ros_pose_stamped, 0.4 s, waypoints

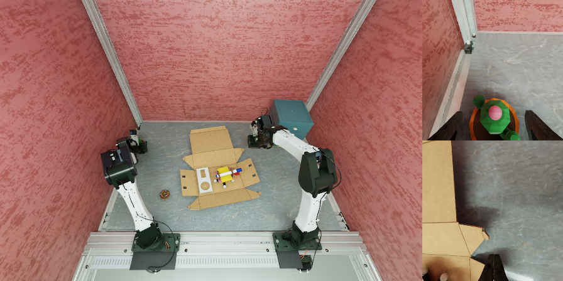R 464 -155 112, 41 24 -88, 14 -97 -20, 0. L 535 506 34, 88 3 -47, 3 -100 0, 71. Camera -130 85 869, 64 -2 -77, -1 -100 2
right_pose: {position: {x: 0.4637, y: -0.1546, z: 0.1120}, orientation: {x: -0.968, y: -0.048, z: -0.218, w: 0.113}}
right_gripper: {position: 0.0000}
left_pose: {position: {x: 0.5353, y: 0.5063, z: 0.0342}, orientation: {x: -0.856, y: -0.014, z: -0.517, w: 0.008}}
left_gripper: {position: 0.0714}

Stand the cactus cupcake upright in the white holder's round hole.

right_pose: {position: {x: 0.4717, y: -0.1567, z: 0.1140}, orientation: {x: -0.965, y: -0.060, z: -0.213, w: 0.140}}
left_pose: {position: {x: 0.5353, y: 0.5061, z: 0.0334}, orientation: {x: -0.855, y: -0.015, z: -0.518, w: 0.007}}
left_gripper: {position: 0.0722}
